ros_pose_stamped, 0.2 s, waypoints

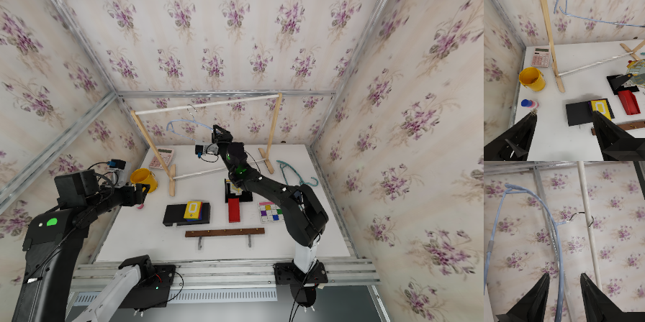R 467 42 366, 86 46 22, -12 -25 96, 44. L 245 315 292, 76 -6 -64, -8 -100 0, 79. Camera -56 -60 791, 64 -2 -77, -2 -100 1
right_pose: {position: {x: 0.4672, y: 0.0420, z: 0.3661}, orientation: {x: 0.365, y: 0.506, z: 0.701, w: 0.346}}
right_gripper: {position: 0.0444}
left_pose: {position: {x: 0.2451, y: 0.3147, z: 0.2921}, orientation: {x: 0.906, y: -0.037, z: 0.422, w: 0.016}}
left_gripper: {position: 0.0791}

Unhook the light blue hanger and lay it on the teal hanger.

right_pose: {position: {x: 0.4699, y: 0.0430, z: 0.3612}, orientation: {x: 0.369, y: 0.506, z: 0.701, w: 0.343}}
right_gripper: {position: 0.0000}
left_pose: {position: {x: 0.2451, y: 0.3147, z: 0.2921}, orientation: {x: 0.906, y: -0.037, z: 0.421, w: 0.017}}
left_gripper: {position: 0.0796}
